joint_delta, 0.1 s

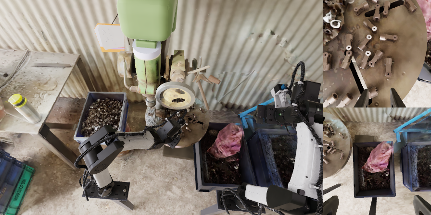R joints -13 76 98 -83 -7 -10, 276 -351 308, 49 2 -87, 0 -100 -2, 94. L joints -51 99 51 -4 -7 -8, 283 1 48, 49 -39 -78, -64 -77 -2, 28. Camera -131 46 929, 55 4 -83, 8 -100 1

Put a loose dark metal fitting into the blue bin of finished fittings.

L494512523509513512499
